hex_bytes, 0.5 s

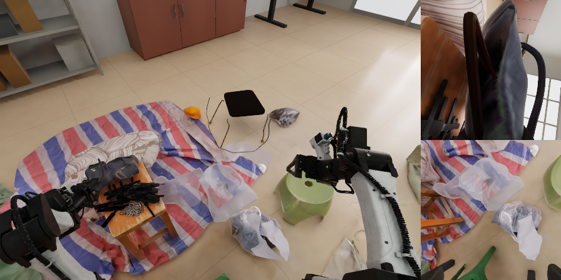R 289 580 389, -31 82 49, 93 37 -2, 94. L -487 767 469, 24 27 93, -4 -96 28, 33. Camera 1240, -1 74 68, 100 2 0

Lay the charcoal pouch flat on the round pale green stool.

8187AE8FA91E8018B300066A72C9148B476478EFFF
